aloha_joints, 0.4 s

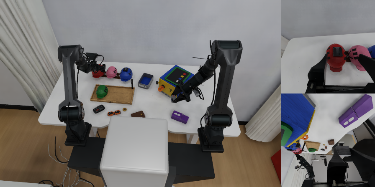R joints -1 115 -43 58 48 28, 245 -167 148, -13 62 -77, -97 -22 -2, 38. L joints 10 142 -76 31 -23 -19, 553 340 93, 76 -10 -64, -12 -99 1, 96. Camera -478 -11 983, 67 3 -74, 5 -100 0
[0.179, 2.474, -1.332, 0.535, -0.395, -0.325, 0.96, -0.013, 2.016, -0.754, 1.005, 0.829, 0.488, 0.38]

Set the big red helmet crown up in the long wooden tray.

[0.204, 2.517, -1.386, 0.601, -0.398, -0.367, 0.96, -0.013, 2.016, -0.754, 1.004, 0.829, 0.488, 0.00]
